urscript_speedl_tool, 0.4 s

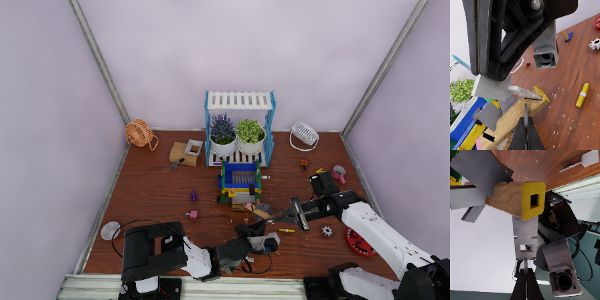R 156 687 279, -94 32 -13, 24 34 -91, 2. L 127 751 292, 69 12 72, 47 68 -56, 3. Camera 882, 0 77 63, 100 0 0

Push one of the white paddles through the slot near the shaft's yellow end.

speedl(in_tool([0.023, -0.001, -0.001, 0.00, 0.00, 0.01]), a=5) # right
rq_move(255) # right
speedl(in_tool([0.000, 0.000, 0.000, 0.00, 0.00, 0.00]), a=5) # left
rq_move(255) # left
